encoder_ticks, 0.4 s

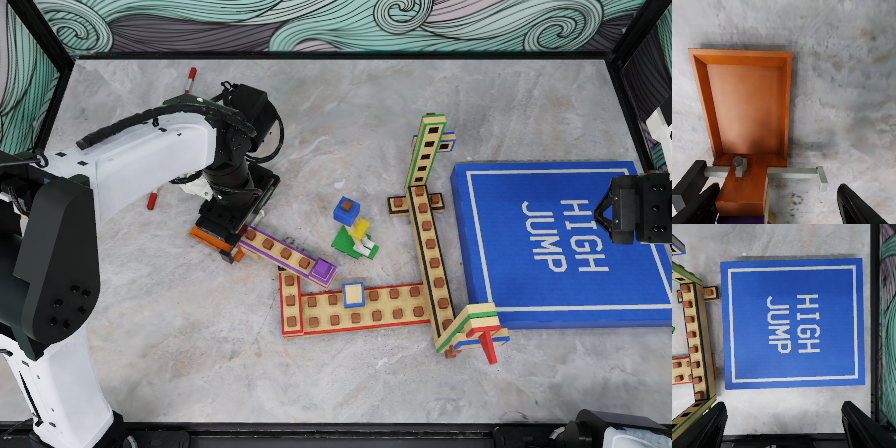R joints -6 68 77 -76 -2 -6, 244 -329 256, 42 0 -91, -1 -100 0, 82. L joints -23 116 83 -57 0 -86, 345 153 47, 1 -1 -100, 88 -47 1, 83. Camera -3 7 717, 45 0 -89, 0 -100 0
1977,2818,2923,1186,2023,1978,82,1786,3365,2993,1398,2044,1070,83

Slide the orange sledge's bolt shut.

1977,2818,2923,1186,2023,1978,82,1785,3371,2973,1414,2046,1068,84
